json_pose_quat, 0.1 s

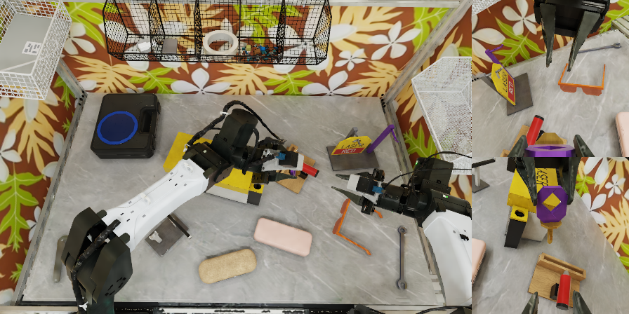R 320 -257 207, 46 80 -38, 87 -31 39, 30. L 347 -144 228, -2 -92 -39, -94 15 -30, 38. Camera 66 -2 834, 46 -1 -89, 1 -100 1
{"right": {"position": [0.320, -0.257, 0.207], "rotation": [0.169, -0.611, -0.564, -0.529], "gripper": 0.030}, "left": {"position": [0.347, -0.144, 0.228], "rotation": [0.326, 0.476, -0.685, 0.445], "gripper": 0.038}}

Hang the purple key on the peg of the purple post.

{"right": {"position": [0.324, -0.238, 0.208], "rotation": [0.191, -0.582, -0.573, -0.544]}, "left": {"position": [0.331, -0.145, 0.244], "rotation": [0.362, 0.396, -0.716, 0.448], "gripper": 0.000}}
